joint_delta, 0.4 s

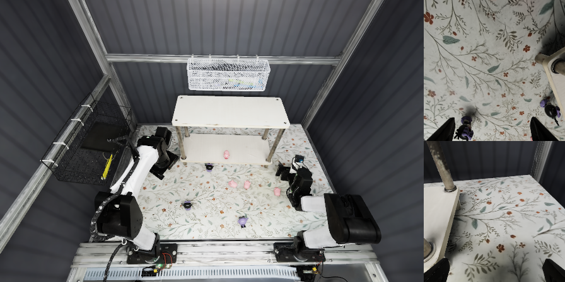R joints -2 85 16 50 6 2, 371 -340 96, 94 -15 -31, -16 -99 0, 94. L joints -9 90 81 -70 -1 -65, 312 261 157, 18 -1 -98, 82 -55 15, 75. Camera -118 70 885, 64 -1 -77, -1 -100 1

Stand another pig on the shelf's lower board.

L591605593468555503501
